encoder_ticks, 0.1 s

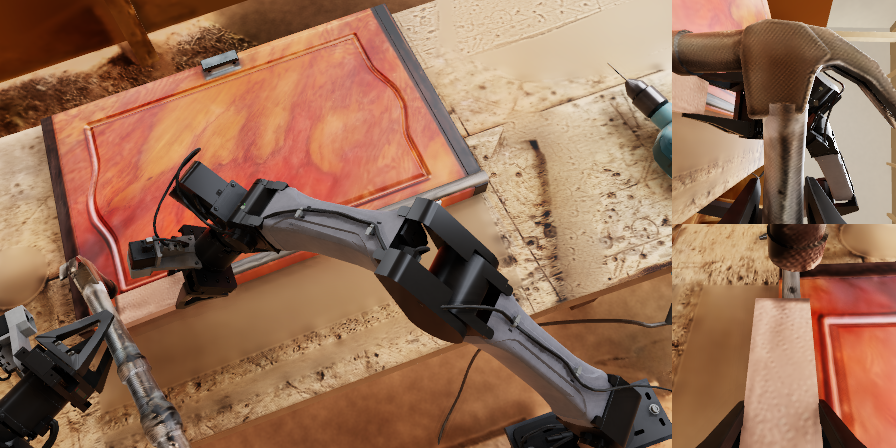R joints 44 143 118 -30 -36 -38, 366 184 53, -7 74 -66, 100 5 -4, 48. L joints 22 66 24 14 72 -65, 287 248 181, 61 -78 -15, 11 -11 99, 33. Camera -1 -5 858, 43 -7 -90, -30 -95 -7
2543,3671,3388,1703,1640,1619,48,2298,2794,2326,2207,2870,1314,33

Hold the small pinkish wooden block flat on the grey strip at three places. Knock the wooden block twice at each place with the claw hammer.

2544,3699,3373,1771,1649,1620,4,2288,2818,2281,2342,2853,1290,0
